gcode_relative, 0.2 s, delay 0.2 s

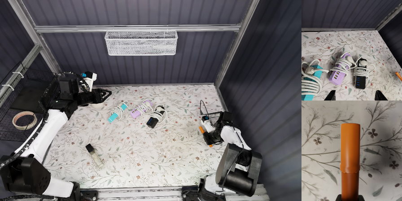R 270 -380 63, 29 9 -95, 29 -96 0, 16. L 417 158 304, 62 -66 -43, -44 -74 51, 45. Camera -114 -52 904, 62 -1 -78, -3 -100 0

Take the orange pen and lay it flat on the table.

T1 G91 G1 X0.8 Y1.2 Z-11.5 A0.2 B0.1 C-0.1 S0.0
T2 G91 G1 X0.0 Y0.0 Z0.0 A0.0 B0.0 C0.0 S45.2
